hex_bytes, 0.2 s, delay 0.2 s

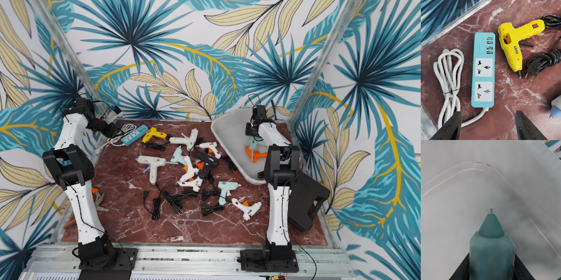R 252 762 665, 9 83 56, 99 0 -16, 40. L -467 706 618, 36 82 44, 78 0 -63, 56. Camera 832, 1 78 62, 100 -1 0

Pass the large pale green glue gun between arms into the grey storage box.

8028007FD8057F67FBFFF7FE800804800800800621
